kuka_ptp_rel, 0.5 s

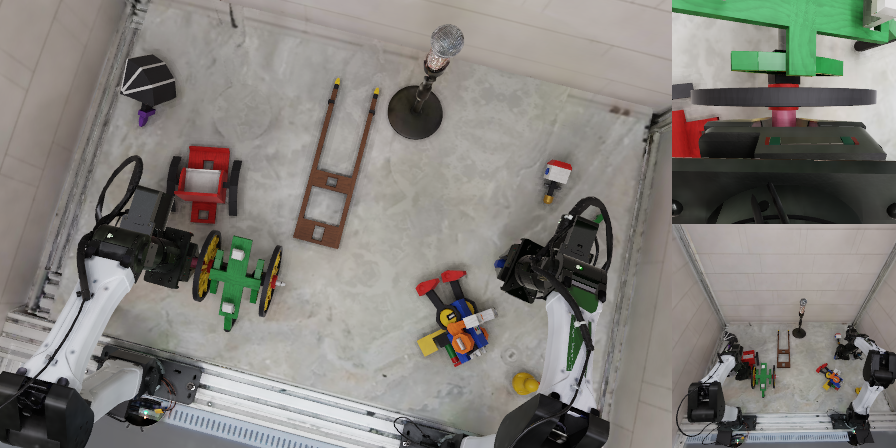R joints -9 109 80 -56 -16 93, 375 -313 72, 11 26 -96, 98 -18 6, 21. L joints 1 82 53 -60 15 -91, 234 265 89, 2 -26 -97, -100 -1 -2, 20. Camera 236 -15 1139, 13 3 -99, 24 -97 0

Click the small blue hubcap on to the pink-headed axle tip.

R: PTP_REL {A1 5.48, A2 -16.16, A3 -13.57, A4 6.82, A5 -4.74, A6 -21.92}
R: GRIP(9.7)
L: GRIP(6.4)
